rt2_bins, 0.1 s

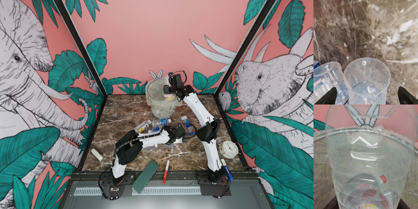R 550 -32 286, 76 25 -59, 26 -96 -7, 63. L 241 -27 56, 36 -1 -93, -93 8 -36, 80. Camera -101 61 890, 63 -1 -78, -1 -100 0

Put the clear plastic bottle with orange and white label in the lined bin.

0 128 128 126 128 129 129 94 128 128 126 128 128 128 28
